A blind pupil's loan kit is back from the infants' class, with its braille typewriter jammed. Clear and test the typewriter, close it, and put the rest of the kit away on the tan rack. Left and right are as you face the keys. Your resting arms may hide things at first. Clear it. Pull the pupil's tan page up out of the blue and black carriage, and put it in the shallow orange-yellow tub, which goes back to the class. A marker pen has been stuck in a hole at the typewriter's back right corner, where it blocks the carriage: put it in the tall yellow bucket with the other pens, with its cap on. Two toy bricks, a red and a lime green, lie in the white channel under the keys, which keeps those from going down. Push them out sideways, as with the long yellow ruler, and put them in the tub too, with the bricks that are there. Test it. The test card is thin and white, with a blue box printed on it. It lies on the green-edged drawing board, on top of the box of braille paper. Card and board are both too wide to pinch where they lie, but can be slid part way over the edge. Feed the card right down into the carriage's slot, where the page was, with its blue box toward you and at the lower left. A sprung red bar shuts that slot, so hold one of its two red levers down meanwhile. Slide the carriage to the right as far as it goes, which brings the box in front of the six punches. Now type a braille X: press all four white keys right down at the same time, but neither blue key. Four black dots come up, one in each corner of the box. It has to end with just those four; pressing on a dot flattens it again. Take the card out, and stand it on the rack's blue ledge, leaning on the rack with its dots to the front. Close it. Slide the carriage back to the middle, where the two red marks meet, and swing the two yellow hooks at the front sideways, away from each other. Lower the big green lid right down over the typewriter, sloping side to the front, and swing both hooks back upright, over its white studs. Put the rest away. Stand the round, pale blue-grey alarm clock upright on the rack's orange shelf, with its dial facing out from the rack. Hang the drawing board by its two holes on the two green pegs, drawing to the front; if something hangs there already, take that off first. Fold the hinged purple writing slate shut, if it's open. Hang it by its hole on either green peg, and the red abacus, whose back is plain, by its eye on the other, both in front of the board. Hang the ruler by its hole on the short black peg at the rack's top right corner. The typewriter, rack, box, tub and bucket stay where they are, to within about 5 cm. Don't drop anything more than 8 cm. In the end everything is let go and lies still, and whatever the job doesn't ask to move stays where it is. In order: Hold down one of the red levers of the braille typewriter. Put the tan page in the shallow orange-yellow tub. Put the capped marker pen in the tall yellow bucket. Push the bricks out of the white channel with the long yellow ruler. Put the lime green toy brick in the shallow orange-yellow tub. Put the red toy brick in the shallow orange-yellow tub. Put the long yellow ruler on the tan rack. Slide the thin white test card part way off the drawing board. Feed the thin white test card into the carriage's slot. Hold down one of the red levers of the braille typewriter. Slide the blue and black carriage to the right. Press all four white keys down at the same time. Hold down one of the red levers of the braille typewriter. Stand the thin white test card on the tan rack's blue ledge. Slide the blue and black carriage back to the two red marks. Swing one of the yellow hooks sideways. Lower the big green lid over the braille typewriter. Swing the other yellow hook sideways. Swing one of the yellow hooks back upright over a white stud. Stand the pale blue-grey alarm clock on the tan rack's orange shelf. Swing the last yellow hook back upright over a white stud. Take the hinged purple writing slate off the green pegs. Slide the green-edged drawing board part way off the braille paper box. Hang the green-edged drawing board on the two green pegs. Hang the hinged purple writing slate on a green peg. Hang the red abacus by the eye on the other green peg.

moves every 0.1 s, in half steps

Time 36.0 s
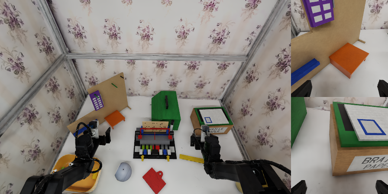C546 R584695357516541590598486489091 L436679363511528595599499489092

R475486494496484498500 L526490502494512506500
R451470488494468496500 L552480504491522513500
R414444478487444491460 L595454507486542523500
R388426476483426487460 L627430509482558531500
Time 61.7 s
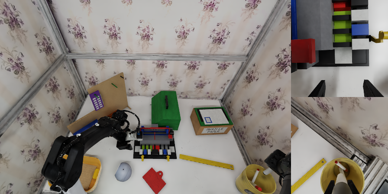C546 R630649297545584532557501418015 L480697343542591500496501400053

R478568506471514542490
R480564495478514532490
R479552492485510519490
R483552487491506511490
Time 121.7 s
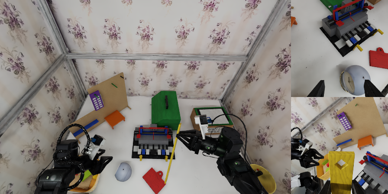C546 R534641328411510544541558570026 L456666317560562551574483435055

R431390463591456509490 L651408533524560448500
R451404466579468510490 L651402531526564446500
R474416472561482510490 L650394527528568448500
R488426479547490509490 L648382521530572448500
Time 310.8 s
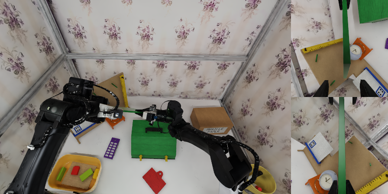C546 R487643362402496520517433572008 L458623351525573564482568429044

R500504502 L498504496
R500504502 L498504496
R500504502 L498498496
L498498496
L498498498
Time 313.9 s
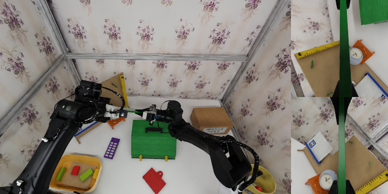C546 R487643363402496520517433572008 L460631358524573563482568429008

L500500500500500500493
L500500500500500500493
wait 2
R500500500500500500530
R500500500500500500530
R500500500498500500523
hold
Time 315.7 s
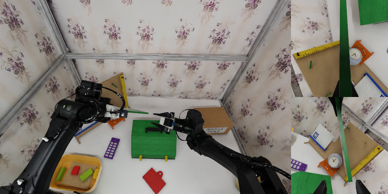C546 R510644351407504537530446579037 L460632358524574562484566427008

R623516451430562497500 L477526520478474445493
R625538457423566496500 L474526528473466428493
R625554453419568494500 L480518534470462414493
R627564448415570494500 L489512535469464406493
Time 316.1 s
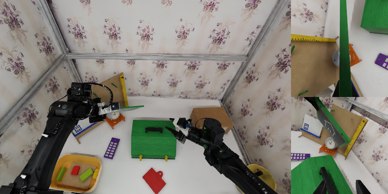C546 R528642342423518561554469578037 L453638361534574557520554418008

R628572442415572492500 L493510539467466402493
R630578436417576492500 L491512539467468400493
R631572430421578490500 L480524534467470410493
R633556426427578489500 L472534526468474422493
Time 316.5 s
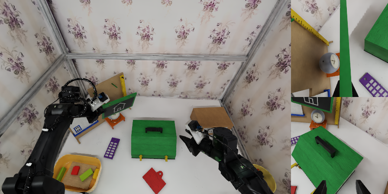C546 R546650332448546572578491562037 L447645366551566555556522420008

R627542426437574491500 L462532533476482442493
R619538425443570490500 L457526541483488457493
R593536435453556493500 L465510543492494473493
R572528446464544495500 L473496538499500482493
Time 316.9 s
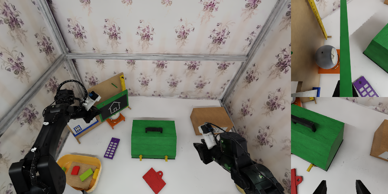C546 R559653323471564571592499538037 L439652371557564552567501426008

R547516464478528498500 L490476525507504487493
R528506478488518499500 L499468514509506491493
R515496489496510500500 L504472504507506491493
R510490493500508502500 L504474504508506493493
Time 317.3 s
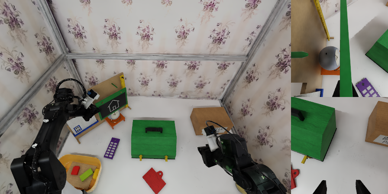C546 R564657319481572567596499528037 L438652374557562553568500427008

R506486496502504504500 L504476502507506491493
R504484498504504504500 L504478502506506494493
R502486498 L502482502506504494493
R502490498 L502488502504504496493
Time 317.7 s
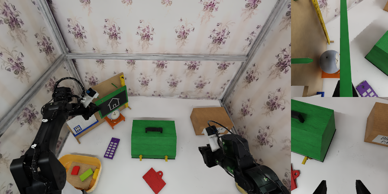C546 R565655319481571568596500526037 L438649375560559554567501425008

hold
hold
hold
hold
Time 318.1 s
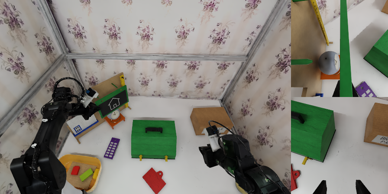C546 R565655319481571568597500526037 L438649375561558553566500425008

hold
hold
L492502505
L487502511
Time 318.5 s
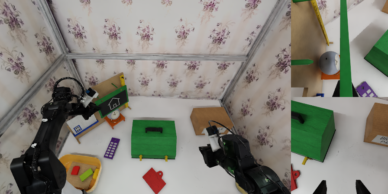C546 R565655319481571568597500526037 L438649375561558554566501425008

L481504515498498502493
L483506513
L490506507
L490504505
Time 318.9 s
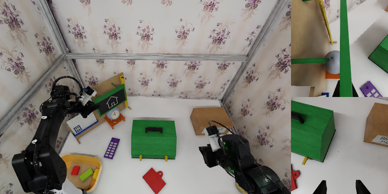C546 R565655319481571568597500526037 L435649378560559554566501425008

L490504507
L489504509
L489506509
L490506507
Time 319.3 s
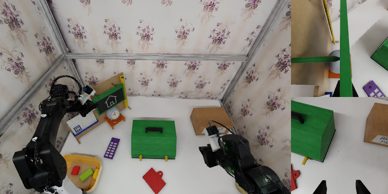C546 R565655319481571568597500526037 L433649380560559554567501426008

L494504502
hold
L502502496
L502502498
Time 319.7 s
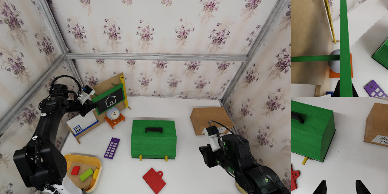C546 R565655319481571568597500526037 L432650380560559554567501425008

L502500498
L502500498
hold
hold
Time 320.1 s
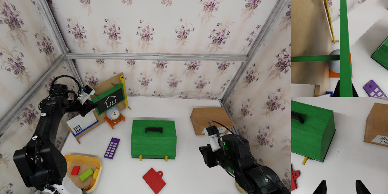C546 R565655319481571568597500526037 L432650380560559554566500425008

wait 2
L496502504
L493502509
L491502511
L489502513
L487502513
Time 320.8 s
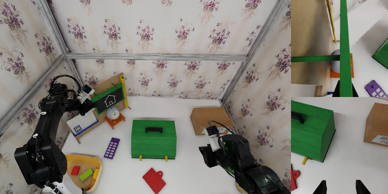C546 R565655319481571568597500526037 L431650382560559554567500425008

L489502511
L489502511
L491502509
L491502511
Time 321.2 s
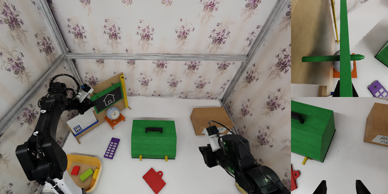C546 R565655319481571568597500526037 L429650384560559554567500425008

L491502509
L489502511
L489502509
L491502511
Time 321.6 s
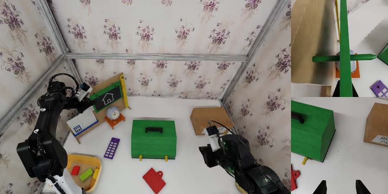C546 R565655319481571568597500526037 L427650386560559554567501425008

L491504511
L491502509
L489504509
L489502509
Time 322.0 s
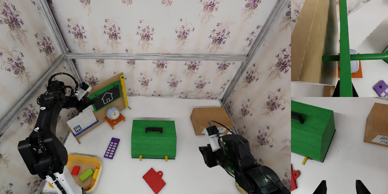C546 R565655319481571568597500526037 L425651388560559554567501425008

L492502507
L498502502
hold
hold
hold
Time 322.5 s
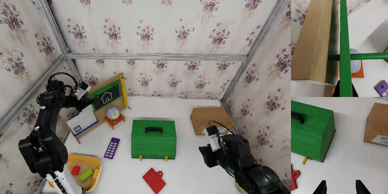C546 R565655319481571568597500526037 L425651389560559554567501425008

L502502498500500500514
L502502500500500500510
L500502500498498502508
L498504500
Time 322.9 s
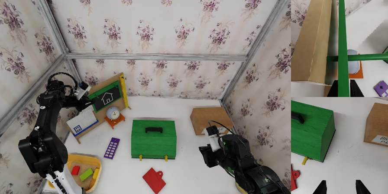C546 R565655319481571568597500526037 L425651389561559554566500425018

L483490487
L468476472
L460464445490494505500
L460460423480490503500
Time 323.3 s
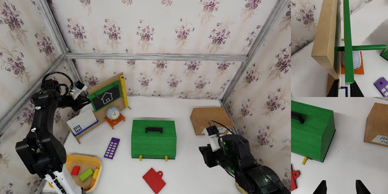C546 R565655319481571568597500526037 L420647386559560555568500427018

L498474386457484509540
L530482357437478519540
L567508351426476536539
L588532357419474548518
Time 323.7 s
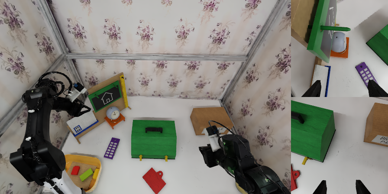C546 R565655319481571568597500526037 L425643370550575543573490433070

L595576381422472558509
L581612398423464566500
L550642422433454569500
L530646446445450572500
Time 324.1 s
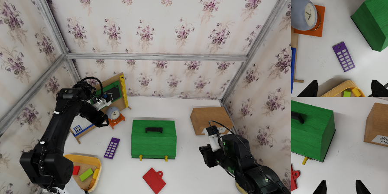C546 R565655319481571568597500526037 L446658354525596514579488440074

L506650467459448563500
L495650488468448555500
L484660495469450542500
L484662495470454534500
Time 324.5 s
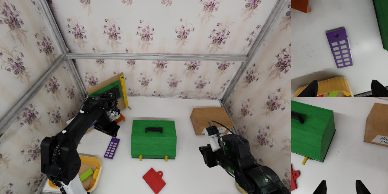C546 R565655319481571568597500526037 L450682350504600495591495458074

L483644491474462526500
L485626487477468520500
L487592487483478517500
L487570485487482515500
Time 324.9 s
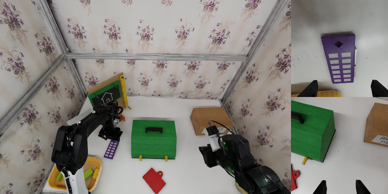C546 R565655319481571568597500526037 L450700351500599485596495471074

L485542485491488513500
L485526481491492513500
L484518477489496513500
L484516475489498513500
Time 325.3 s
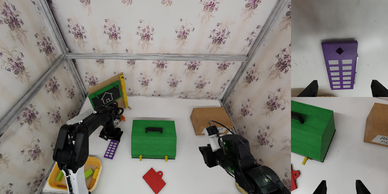C546 R565655319481571568597500526037 L450702352501599486597496474074

L482516473489498513500
L482516473489498513500
L484514475489498513500
L487510481491500511500
L491504487494500506500
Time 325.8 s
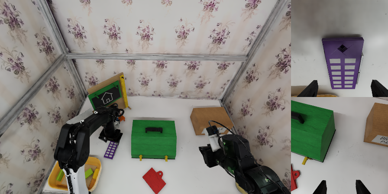C546 R565655319481571568597500526037 L448704349497598482597499475074

L493500490
L496498494
hold
hold
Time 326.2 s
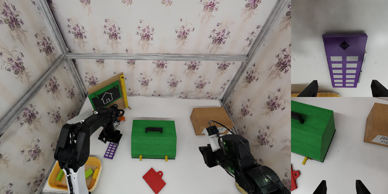C546 R565655319481571568597500526037 L448705348496598481597500475074

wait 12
L502514498
L502532494
L502540496
L502540504
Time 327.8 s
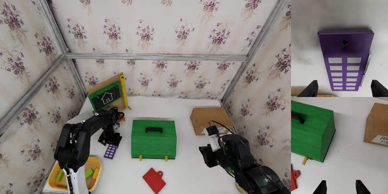C546 R565655319481571568597500526037 L447708346495598479597500475074

L505534512
L505536512
L505528508
L505524508
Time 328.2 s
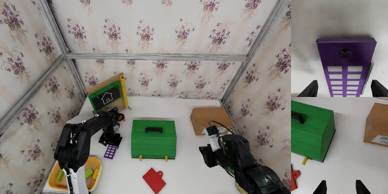C546 R565655319481571568597500526037 L447711347496598482597500475074

L502520506
L502520502
L502518500
L502518500
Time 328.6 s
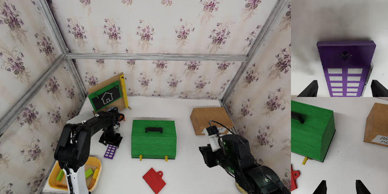C546 R565655319481571568597500526037 L448711347496598483597500475074

L502518500
L502514498
L502506500
hold
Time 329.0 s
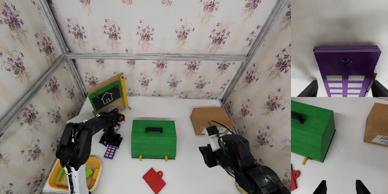C546 R565655319481571568597500526037 L447713347496598481597500475074

hold
hold
L500498500500500500460
L500500500500500500460
L500474500500500502460
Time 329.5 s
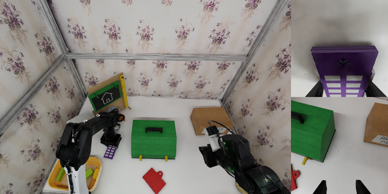C546 R565655319481571568597500526037 L448713347496598481597499475059

L500450500500500502460
L499420510517494507460
L498396522535486509490
L493374535559476516490
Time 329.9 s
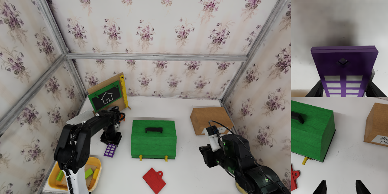C546 R565655319481571568597500526037 L449706348494599488597503478059

L489364547576466520490
L484372553584458524490
L483378565590454523490
L479384574594450523490
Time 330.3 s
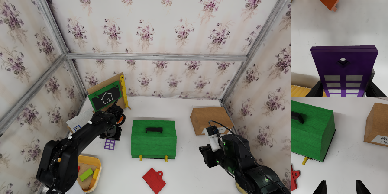C546 R565655319481571568597500526037 L449689353484596521598518495059

L478378580598448523490
L476372580604448520490
L476366578608446520490
L473362572612446518490
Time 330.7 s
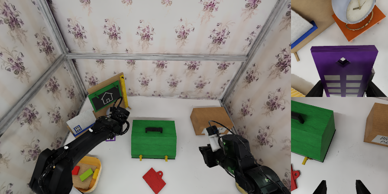C546 R565655319481571568597500526037 L449678361467579552594526521059

L473354570615446515490
L473346564617444513490
L472336558619442511490
L462346557607446508490
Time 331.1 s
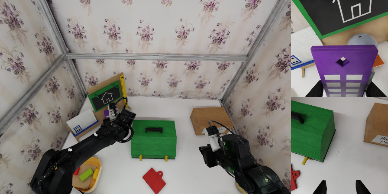C546 R565655319481571568597500526037 L449664370450547572586519548059

L452368556593450507490
L445406548565462505490
L443430540544470503490
L454440524532478500490
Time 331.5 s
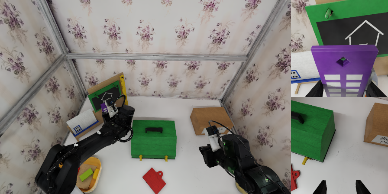C546 R565655319481571568597500526037 L444657378439527575579508561059

L469446510526484498490
L480452503522488498490
L480458499518488499490
L480460499518488499490
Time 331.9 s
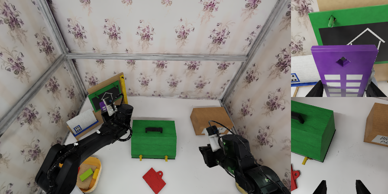C546 R565655319481571568597500526037 L443655379439525575578506562059

L480462497516488499490
L482464497516490499490
L486472499512492499490
L492478499508496497490
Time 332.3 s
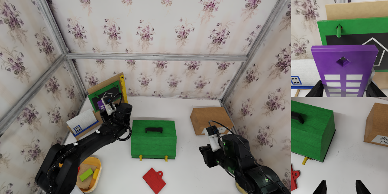C546 R565655319481571568597500526037 L441652379435521573575503566059

L496486498
L500490498
L500490498
L500492498
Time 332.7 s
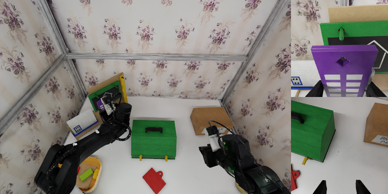C546 R565655319481571568597500526037 L441651379435520573575502567059

L502494500
hold
hold
hold
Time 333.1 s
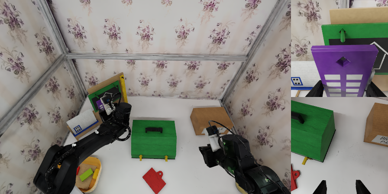C546 R565655319481571568597500526037 L440650378435520573575501567059

hold
hold
L502498504
L502498502
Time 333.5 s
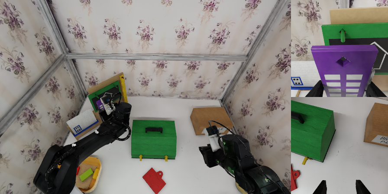C546 R565655319481571568597500526037 L440650378435520573575501567059

L502502502
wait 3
L498502506
L495502510
L491502513
